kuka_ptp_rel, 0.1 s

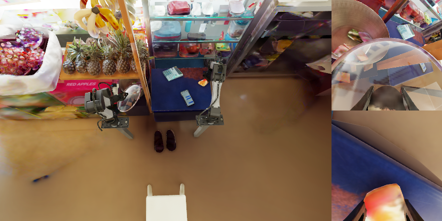R joints -9 165 117 -45 0 48, 465 -443 85, -5 2 -100, -84 -54 3, 51. L joints 12 84 5 28 43 -6, 243 304 283, 59 -57 -57, -18 -78 59, 40. Camera -338 -14 1498, 33 -1 -94, -3 -100 0

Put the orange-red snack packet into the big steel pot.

R: PTP_REL {A1 -0.04, A2 0.32, A3 -0.10, A4 0.07, A5 -0.04, A6 -0.11}
R: GRIP(46.0)
L: GRIP(0.0)
